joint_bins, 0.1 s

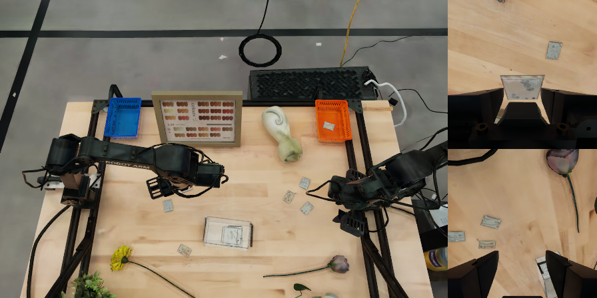R joints 24 46 45 -68 -1 45, -71 -308 165, -15 31 -94, -92 30 24, 49. L joints 0 109 90 -77 -11 -113, 16 127 141, 18 9 -98, -36 93 2, 47. Camera -275 -10 1047, 40 2 -91, 1 -100 -1

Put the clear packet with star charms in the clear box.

128 128 128 128 128 128 155 127 129 130 129 129 129 9
